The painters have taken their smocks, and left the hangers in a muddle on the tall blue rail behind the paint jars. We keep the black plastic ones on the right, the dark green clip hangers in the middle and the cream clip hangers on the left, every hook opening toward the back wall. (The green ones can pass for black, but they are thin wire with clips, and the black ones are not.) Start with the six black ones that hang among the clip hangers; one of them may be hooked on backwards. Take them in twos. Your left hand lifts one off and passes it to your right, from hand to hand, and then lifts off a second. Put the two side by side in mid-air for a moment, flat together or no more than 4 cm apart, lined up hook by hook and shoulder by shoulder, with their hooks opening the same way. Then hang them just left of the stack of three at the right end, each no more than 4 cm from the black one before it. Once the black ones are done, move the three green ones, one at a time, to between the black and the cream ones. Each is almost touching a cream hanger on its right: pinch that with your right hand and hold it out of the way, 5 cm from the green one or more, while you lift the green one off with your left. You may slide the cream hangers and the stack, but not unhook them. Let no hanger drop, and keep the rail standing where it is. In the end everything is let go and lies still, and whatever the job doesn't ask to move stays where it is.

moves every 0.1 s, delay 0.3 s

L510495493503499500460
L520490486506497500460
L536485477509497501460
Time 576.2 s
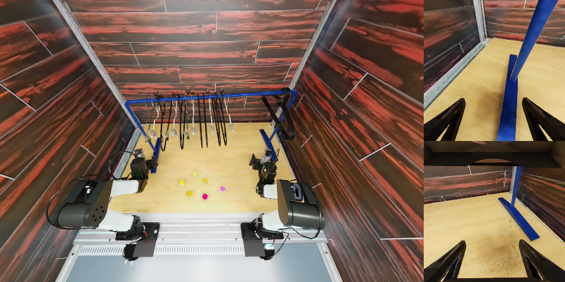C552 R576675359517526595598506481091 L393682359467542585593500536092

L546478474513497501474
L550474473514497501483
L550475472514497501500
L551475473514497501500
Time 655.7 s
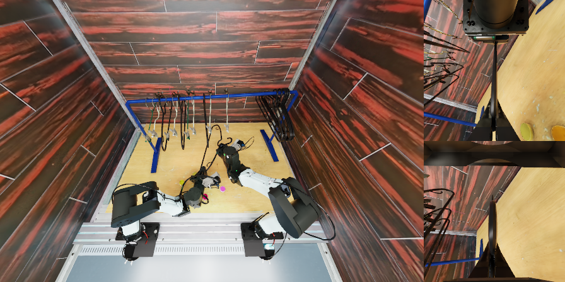C552 R513657368477528593550586486004 L488664335517502599550586490002

R498501501
hold
hold
hold
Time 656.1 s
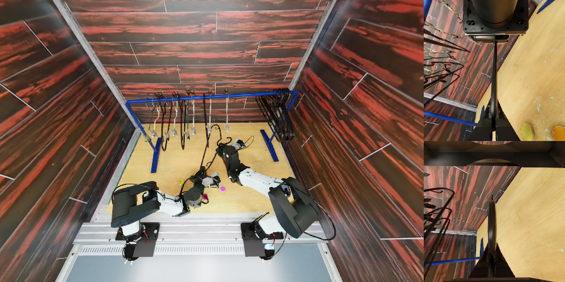C552 R512656368476529593550586486004 L488664335516501599550586491002

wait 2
L499499498500500500521
L498497497501500499521
L491498483500497498516
L485499471500494498500
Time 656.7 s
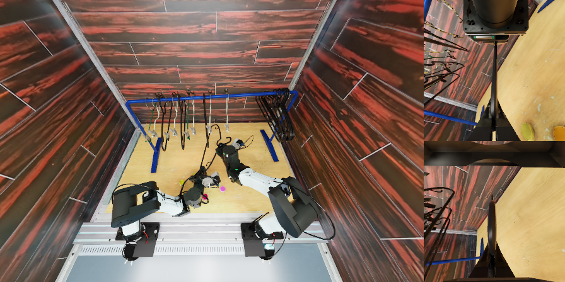C552 R512657368476529593549586486004 L488664335516501599550586491007

R502498499 L489490458498493489500
R504497499502499499496 L494477454498491477500
R512496497503496499496 L500462467498490466500
R521495495504493499496 L504457481497489461500
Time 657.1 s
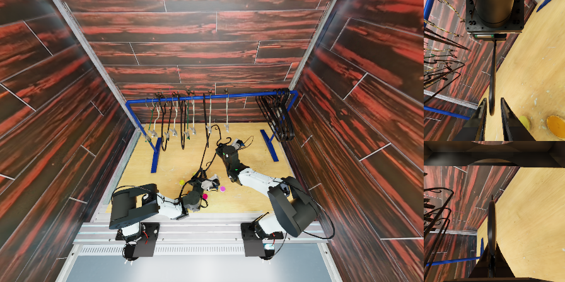C552 R512657368476529593549586486004 L487665327515502599551586491022

R538498491504490498496 L506454502497488460500
R548497487505487497496 L505453514498488461500
R555497488506488497496 L505457523498488464500
R554499488506488496496 L506461528498488467500
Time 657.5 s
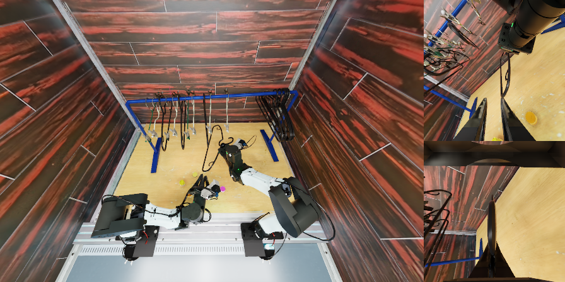C552 R519659369475531592549586485004 L490651318508498600579561494022

R544502491504491497496 L506464529498489469500
R536503493503494497496 L506465527498489471500
R518498495503496498496 L505470521498492477500
R505497495503498498496 L504473517499494482500
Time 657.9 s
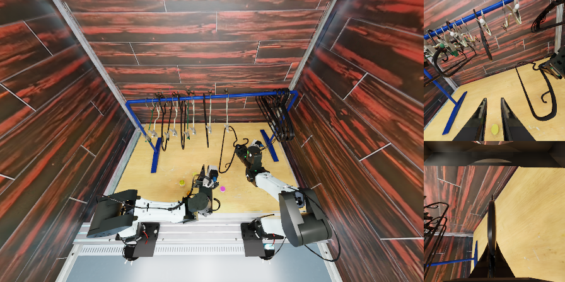C552 R543661368475531592550585485004 L493637326496498600597525505022

R497497495503498498496 L502485508499497492500
R495497495503498499496 L500493502499499499500
R495497495503498499496
R495497495503498499496 L499499500499499503500
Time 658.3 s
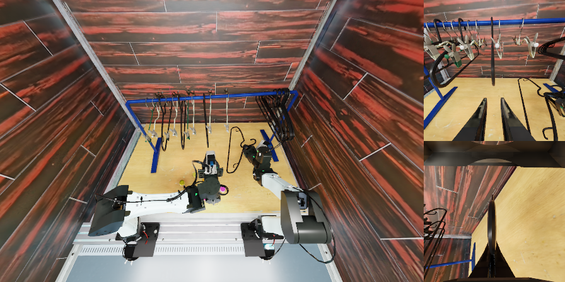C552 R549661368475531592550585485004 L496626332490500599599499510022

R495497495503498499496 L499498500
R496496496503498499496 L499498500
R498495497503498499496 L499497500
R499494499502499499496 L498497500
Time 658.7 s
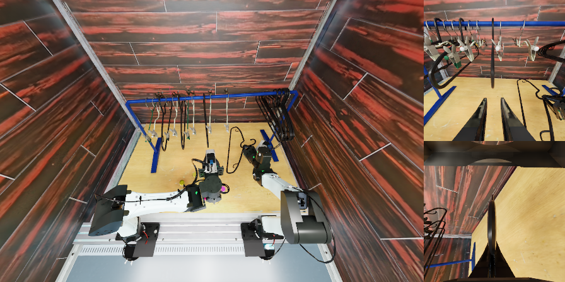C552 R548662368475531592550585485004 L496626332490500599599500510022

R499496499 L498497500
L499497500
L499497500
R500502500 L499497500
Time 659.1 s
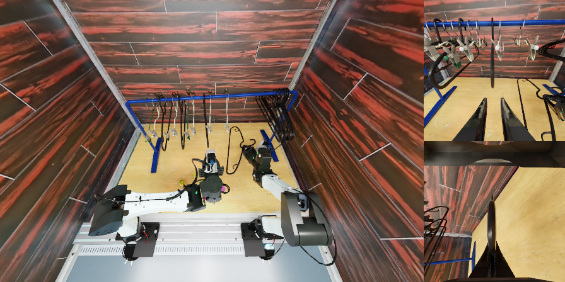C552 R548660367474528592551585488004 L496626332490501599599502510022

R500502500 L499498500
R500502500
R500502500
R500502500
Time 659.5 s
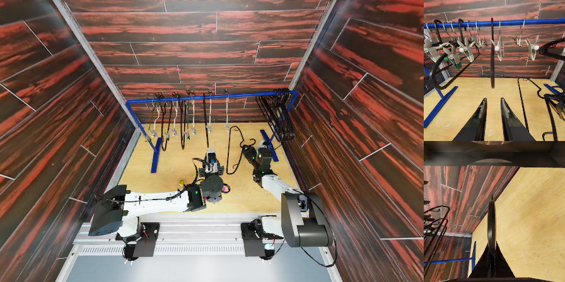C552 R548660367474528592551585489004 L496626332489501599599502511022

R501502500
hold
hold
hold
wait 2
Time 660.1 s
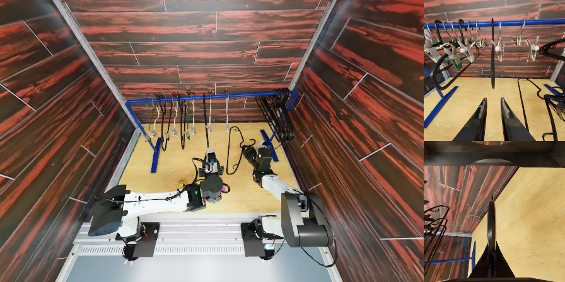C552 R548660367474529592551585488004 L496626332489501599599502511022

hold
L502501513500502500500
L503502527500504500500
L501502538500503500500
L501504543500503501500
L504506536500503501500
L507511531499503503500
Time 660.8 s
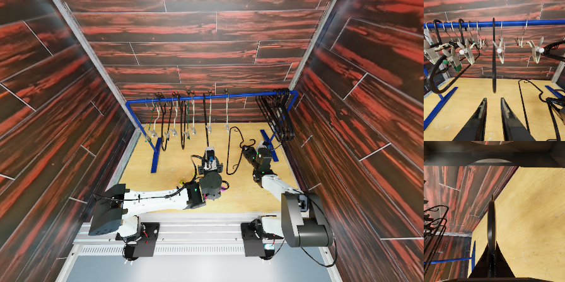C552 R548661367474529592551585488004 L494624338488501599599501512022

L509514517499503504500
L509514507499502504500
L509514501499502504478
L510514501499503504478
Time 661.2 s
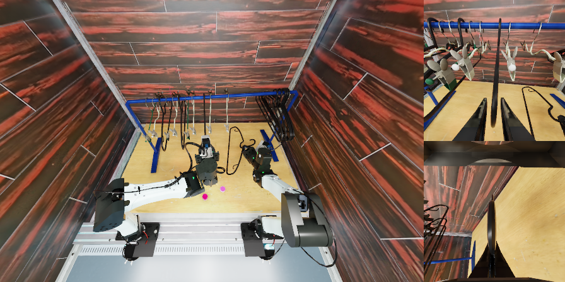C552 R548661367474529592551585488004 L491622348486500599599498514022

L509514502498502504491
L508515502498502504500
L507514503498502504500
L506514503499503504500
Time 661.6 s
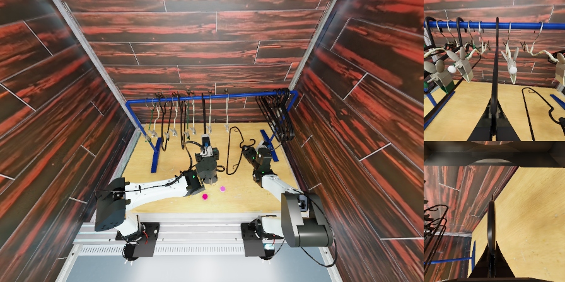C552 R548661367474529592551585488004 L491622348486500599599497514003

L502511503498507504498
L498510502498510505498
L492501500498510505498
L489492499498509506498
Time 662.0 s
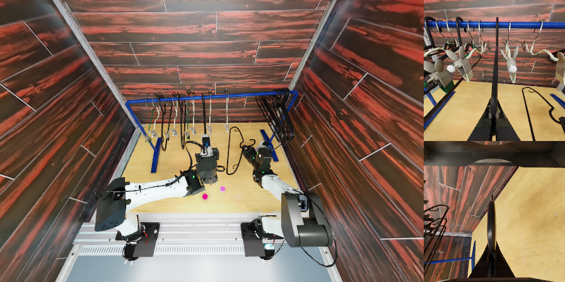C552 R548661367474529592551585488004 L492622348487500599599498513003

L492483499498506505498
L494478498498503504498
L498486499499501503499
L501493501500501501499
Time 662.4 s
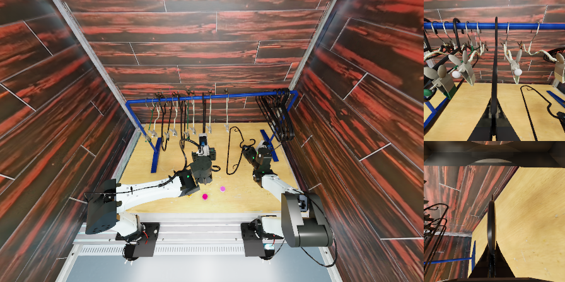C552 R548660367474529592551585488004 L489619348494500600600500506003

hold
hold
hold
hold
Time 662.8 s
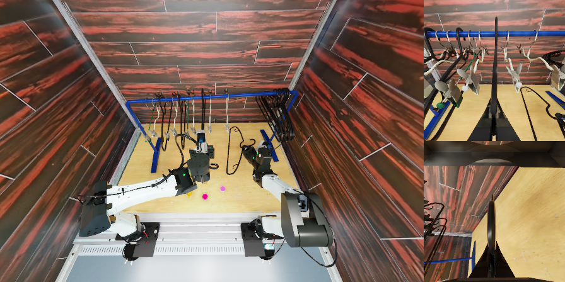C552 R548660367474529592551585488004 L488616347495501600600501505003

L501494500
L501487500
L500487500
L500488500
L499493500
L499495500
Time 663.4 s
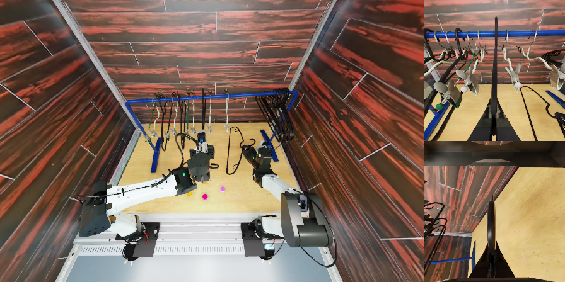C552 R548660367474529592551585488004 L489614348495501600600501505003

L499495500
L499494500
L499494500
L499494499
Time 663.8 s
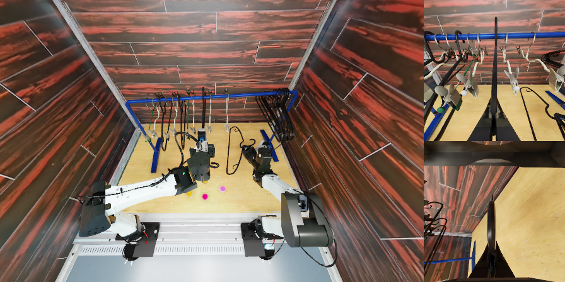C552 R548660367474529592551585488004 L489614348495501600600502505002

L499496499
hold
hold
hold
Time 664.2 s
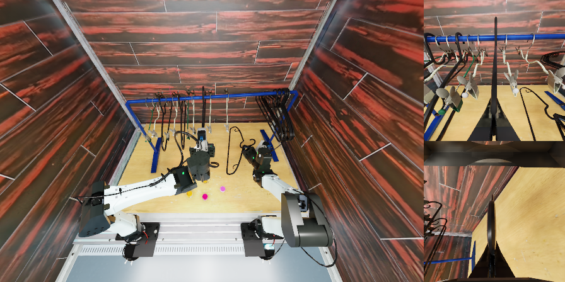C552 R548660367474529592551585488004 L489612347496501600600501504002

hold
L496501488500498500499
L492500476500497500499
L491500466500497499499
L492504460
L498518463500497500499
L502527465500498498499
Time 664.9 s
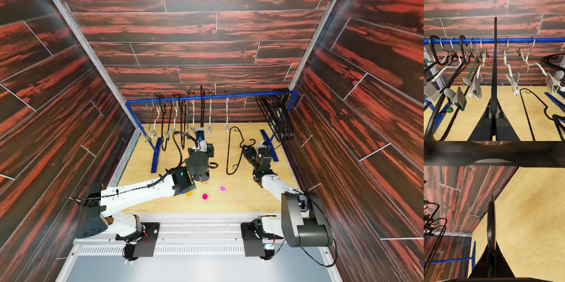C552 R548660367474529592551585488004 L487610343495500600600499505002

L502542480501499496499
L500552493502499494499
L498564499502499492499
L501574500502499493499
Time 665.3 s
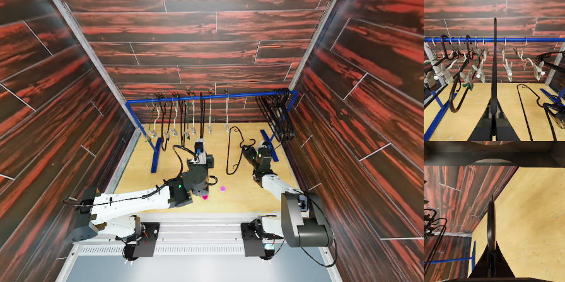C552 R548660367474529592551585488004 L488614333496500600600499504002

L501582500501499496499
R499500500 L500582500501500497499
R499500501 L498574500502501508499
R499500502501501500496 L495567500503502518499
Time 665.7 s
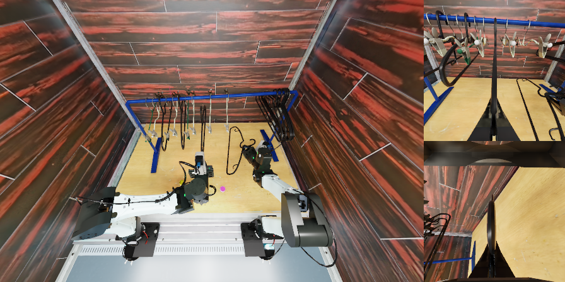C552 R548660367474529592551585488004 L488636332497499600600497503002

R489499503501504500496 L495553501503505532499
R480497505501507501496 L494541501503507542499
R465495504502507501496 L495525501503508544499
R461495504502507501496 L497518501503509544499
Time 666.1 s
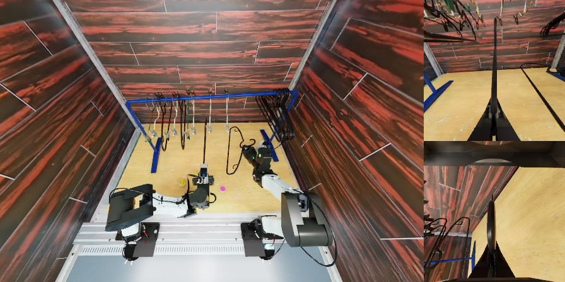C552 R547661367474529592552585487004 L488659332498498600599514502002

R459496503502507501496 L500516501503509546499
R459498502501507501496 L503517502502509548499
R462498502501506500496 L507511502501509546499
R465498501501504500496 L510507503501509544499
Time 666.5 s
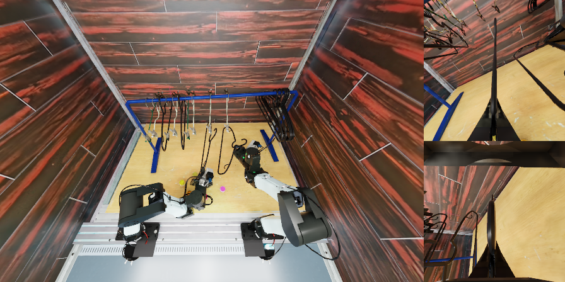C552 R531661367473529592552585488004 L487663333506497600585553496002

R481499500501503500496 L508501501501507534499
R494500499501501500496 L507496501501505524499
R504500499 L503499500500503511499
R505500500 L499501499500501502499
